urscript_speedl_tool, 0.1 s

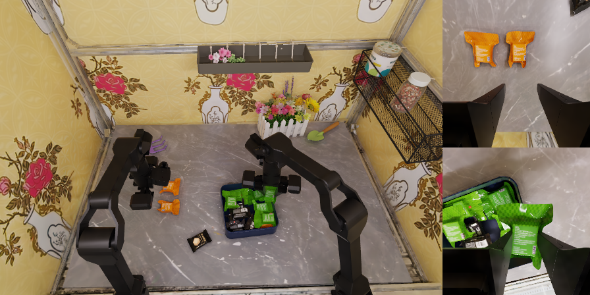R 158 797 439, 8 99 -8, 98 -9 -20, 31. L -254 773 434, 0 100 0, 3 0 -100, 44. Camera 898, -1 78 63, 100 1 0

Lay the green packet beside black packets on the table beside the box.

speedl(in_tool([0.167, 0.204, 0.013, -0.01, 0.20, 1.34]), a=5) # right
rq_move(168) # right
speedl(in_tool([0.000, 0.000, 0.000, 0.00, 0.00, 0.00]), a=5) # left
rq_move(125) # left
